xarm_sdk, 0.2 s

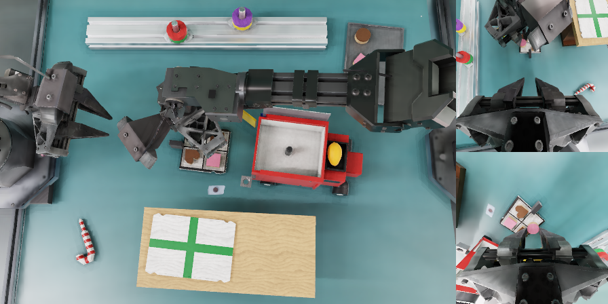R 54 81 35, 0 -3 -100, 80 60 -2, 29. L 44 243 101, -8 -66 -75, -99 12 0, 26. Camera -167 -9 796, 23 4 -97, 1 -100 -4
right.set_servo_cartesian([54.0, 81.1, 35.5, -178.9, 1.7, 127.2])
right.set_gripper_position(334)
left.set_servo_cartesian([43.8, 242.9, 100.7, 179.7, -41.7, -96.8])
left.set_gripper_position(295)

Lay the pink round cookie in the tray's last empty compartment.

right.set_servo_cartesian([48.5, 88.5, 39.8, -180.0, 0.3, 128.1])
right.set_gripper_position(185)
left.set_servo_cartesian([43.8, 243.0, 100.7, 179.7, -41.7, -96.9])
left.set_gripper_position(303)
